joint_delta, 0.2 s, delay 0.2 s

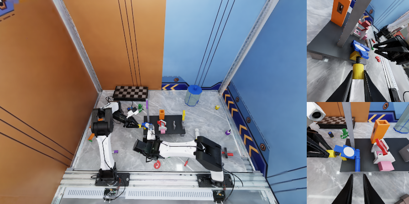R joints 75 114 77 -29 53 61, 245 75 104, 85 2 -53, 3 -100 0, 21. L joints 2 129 89 -88 59 92, 321 178 89, -26 -88 -40, -81 -3 59, 24. Camera -131 52 897, 64 1 -77, 1 -100 -1

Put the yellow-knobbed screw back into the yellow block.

R500500500500500500499 L483498498520509477476
